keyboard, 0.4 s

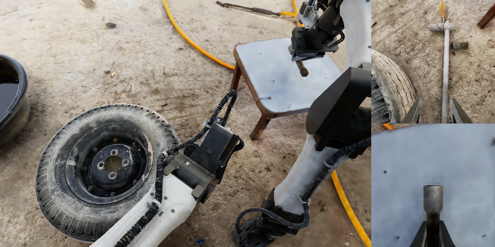R 317 423 486, -1 94 33, 100 1 1, 15. L 48 541 232, 13 82 56, 94 8 -34, 37. Camera 668, -1 85 53, 100 1 0

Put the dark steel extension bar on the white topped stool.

R> d12 f32 s6 k3 e2 j1 x15 L> a2 f44 s3 k3 j2 x1
